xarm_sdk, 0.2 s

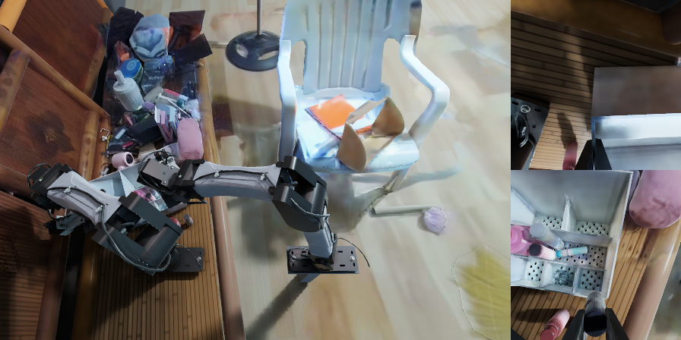R 182 199 135, 43 32 -84, 57 -82 -2, 19. L 89 383 126, 5 2 -100, 91 42 6, 3. Camera -170 -28 856, 50 0 -87, 0 -100 0
right.set_servo_cartesian([182.4, 199.3, 135.1, -178.6, -32.4, 33.8])
right.set_gripper_position(177)
left.set_servo_cartesian([88.6, 382.6, 126.0, 176.7, 0.0, 114.9])
left.set_gripper_position(26)

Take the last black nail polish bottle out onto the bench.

right.set_servo_cartesian([152.5, 175.7, 146.9, -176.9, -33.4, 40.4])
right.set_gripper_position(113)
left.set_servo_cartesian([88.8, 382.9, 126.1, 176.6, 0.0, 115.0])
left.set_gripper_position(0)
